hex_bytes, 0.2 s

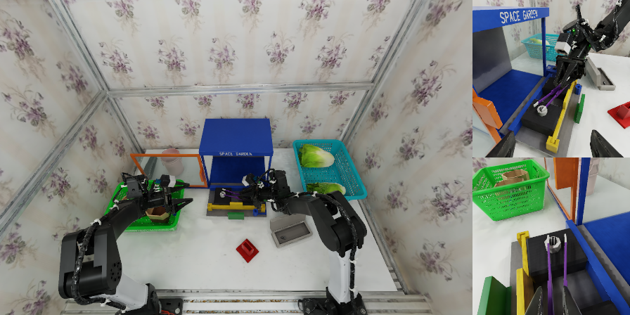R 3 772 457, -91 34 23, 28 10 95, 18. L -208 674 412, 93 17 32, 33 -1 -94, 70. Camera 860, -2 75 66, 100 3 0

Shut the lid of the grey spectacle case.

8AD7E17228087DB80BD0B800800800800800800439
